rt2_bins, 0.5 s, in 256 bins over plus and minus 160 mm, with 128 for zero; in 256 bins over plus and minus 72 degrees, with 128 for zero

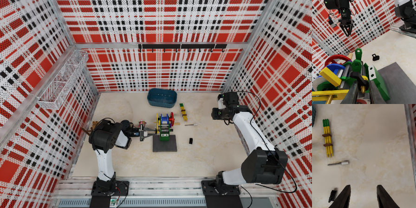R 365 -326 196, 52 -1 -85, -5 -100 -2, 39. L 281 58 132, 0 -100 2, -85 -2 -53, 16. Camera -125 52 895, 64 0 -77, -1 -100 0

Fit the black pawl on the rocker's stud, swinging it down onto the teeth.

0 128 128 128 128 128 128 146 129 128 128 127 159 128 251
